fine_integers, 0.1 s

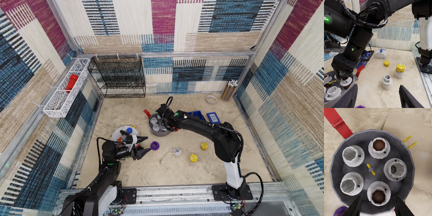R 389 38 104, 51 17 -84, 27 -96 -4, 48. L 207 137 195, 31 -95 0, -95 -31 0, 63. Camera -113 60 882, 63 -1 -78, -3 -100 -1
38912,3757,10393,-28886,-3772,-8332,4805,20683,13670,19549,14363,-10397,14400,6336

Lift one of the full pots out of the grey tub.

38727,3651,10285,-28904,-3802,-8263,4910,20679,13665,19547,14360,-10415,14403,6429
